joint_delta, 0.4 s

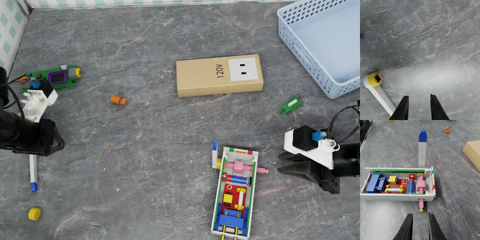R joints 10 83 32 -13 -54 -61, 239 -128 82, 12 83 -54, 99 -13 2, 21. L joints 16 87 53 -48 12 23, 276 351 76, 20 -16 -97, -12 -98 14, 29. Camera -1 5 713, 47 11 -88, 6 -99 -9

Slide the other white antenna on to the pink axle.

R500501500500500500501 L576470477444409417499
